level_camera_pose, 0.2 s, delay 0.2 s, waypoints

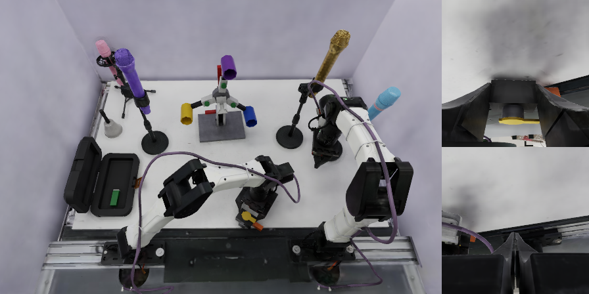R 307 797 410, 0 100 -1, 98 0 -22, 0. L 88 929 285, -5 100 -8, 85 0 -52, 60. Camera 948, -1 86 51, 100 1 0
R577699353500600499598500478000 L522732321495600492585500448060

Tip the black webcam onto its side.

R577699353499600500598501478000 L523722321503600495582494443020
